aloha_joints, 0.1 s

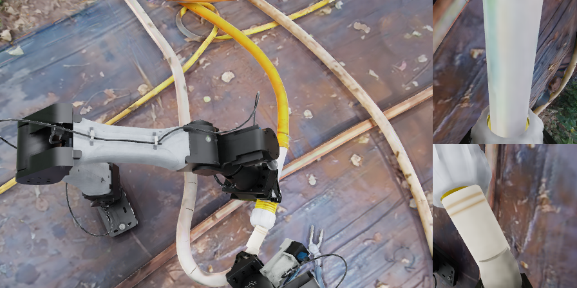R joints 5 69 48 -58 -33 -3, 208 -86 131, 11 55 -83, 22 -83 -52, 25. L joints -21 83 53 -26 22 -77, 311 5 130, 34 -54 -77, 63 -47 62, 46. Camera 150 -75 1003, 13 25 -96, 89 -45 0
[-0.375, 1.452, 0.932, -0.460, 0.386, -1.344, 0.50, 0.081, 1.213, 0.839, -1.015, -0.571, -0.056, 0.27]

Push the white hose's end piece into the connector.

[-0.375, 1.452, 0.932, -0.460, 0.386, -1.344, 0.00, 0.086, 1.210, 0.835, -1.009, -0.568, -0.061, 0.00]
